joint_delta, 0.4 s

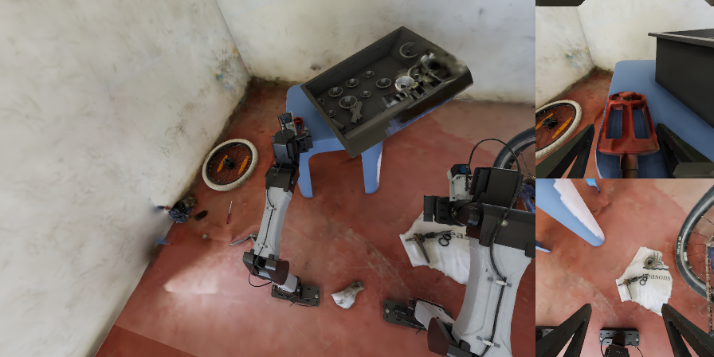R joints -12 77 99 -84 -7 -10, 276 -249 323, 49 2 -87, 0 -100 -2, 92. L joints -7 95 105 -26 -13 -3, 500 190 428, 96 11 -27, 12 -99 -1, 83. Camera -15 -5 998, 46 37 -81, 18 -93 -32

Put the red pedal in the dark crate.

L500501501500501500490
